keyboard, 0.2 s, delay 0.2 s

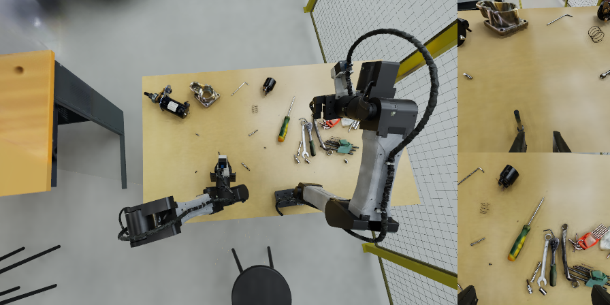R 303 592 266, -6 87 48, 99 0 14, 93. L -22 853 131, 0 39 92, 100 -1 0, 24. Camera 915, 0 98 19, 100 0 0

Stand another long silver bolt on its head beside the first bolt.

L> d5 f1 s7 k7 e12 j4 x1
